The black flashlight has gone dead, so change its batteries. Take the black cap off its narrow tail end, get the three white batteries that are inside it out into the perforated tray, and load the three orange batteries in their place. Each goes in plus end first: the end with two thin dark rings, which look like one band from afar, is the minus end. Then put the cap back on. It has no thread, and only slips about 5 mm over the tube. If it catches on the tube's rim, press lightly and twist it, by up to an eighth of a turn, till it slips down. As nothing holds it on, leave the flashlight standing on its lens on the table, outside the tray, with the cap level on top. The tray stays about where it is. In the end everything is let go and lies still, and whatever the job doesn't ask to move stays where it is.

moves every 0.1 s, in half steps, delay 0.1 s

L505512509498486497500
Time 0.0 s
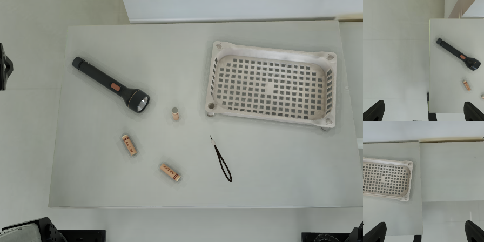C571 R592644321500588547600501498094 L416644323503588547600499496095

L510524517495474491500
L527558536484456484462
L542584550478442478462
L555610561469432474480
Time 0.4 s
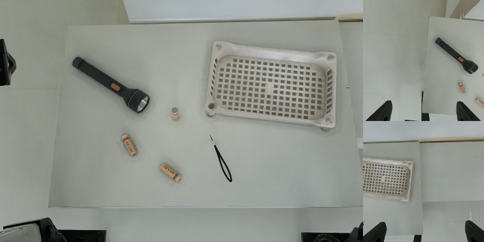C571 R592644321500588547600501498094 L419649325502590543600495506067

L559618565467426473500
L562618566467424473500
L565618562465424474500
L567618559465424474500
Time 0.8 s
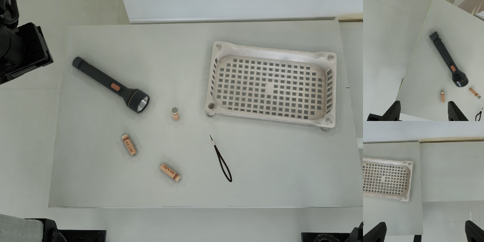C571 R592644321500588547600501498094 L431670337504598522590487541057

L572616559462426473500
L572606559467430473500
L575594561468434472500
L560568547477452479500
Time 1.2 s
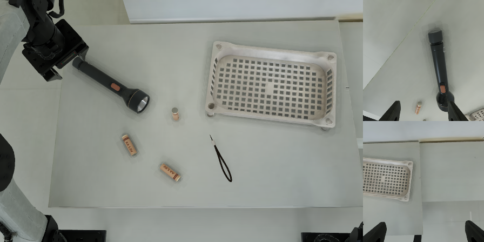C571 R592644321500588547600501498094 L440691346509600504570491571057

L548546533481466483500
L533518514489480488500
L524500505493488492500
L518494499496494493500
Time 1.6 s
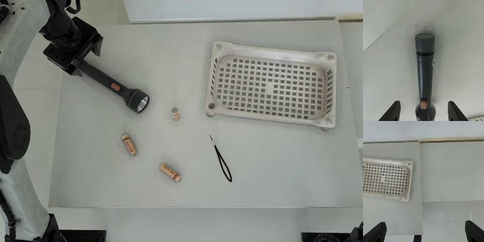C571 R592644321500588547600501498094 L444698351513599499560492580057

L516494496495496496500
L518496495494498494500
L515496494495498496500
L512498493495500496500
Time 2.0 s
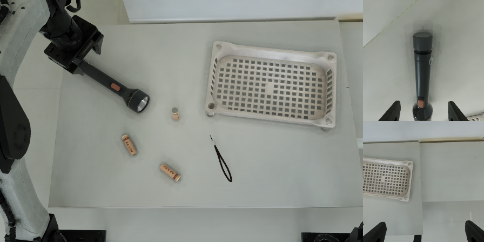C571 R592644321500588547600501498094 L445697352514599500559491580057

L508502489494500497500
L503502489493500499500
L501502490494500501500
L500500491
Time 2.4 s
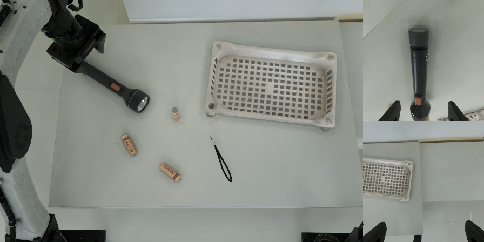C571 R592644321500588547600501498094 L446697352516599499558491581057

L499500494
L498500497
hold
hold
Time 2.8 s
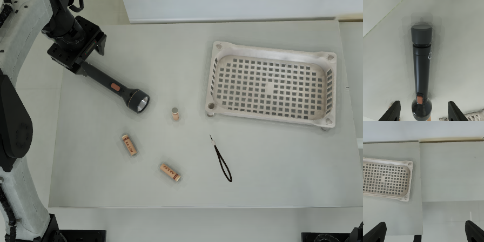C571 R592644321500588547600501498094 L447697351516599498559493581057

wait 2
R481498504504494503500 L498506505503500501500
R464496506509490504500 L500514509504500500500
R421496505517476511460 L502532508
R382488502527466515460 L505552509506500499500
R345478497535454522471 L505568504
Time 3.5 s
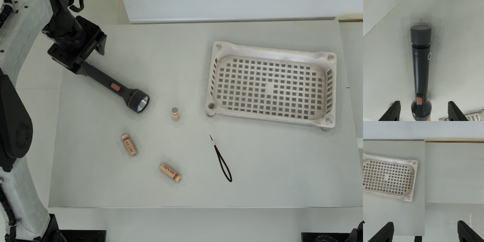C571 R586646322496588547600502505066 L447698351516599498559492581057

R330472499540450523491 L506574503
R321474499540448526495 L507566505506500499500
R320476502539448529500 L507558505504500500500
R318472503540448530500 L506546506503500498483
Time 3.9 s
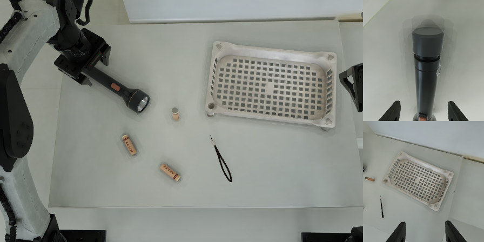C571 R559647319473580554593507535047 L447707349516599497559493581057

R317468501541446532500 L505536504503500498483
R315462498541444532500 L501526502502500499491
R314456496542444534500 L500520500
R314456494540442535500 L503518501
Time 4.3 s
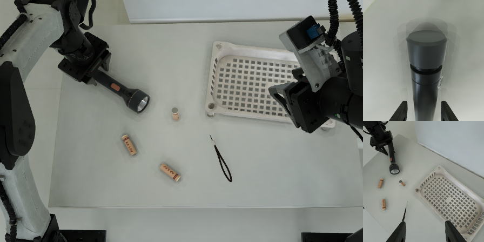C571 R531648316449568552576509564047 L447710349516599497559493581040

R311464493537442534500 L501516502
R318472489535442531500 L501516502
R322474485534440529500 L503516501
R354474485530450525500 L502514499502500499490
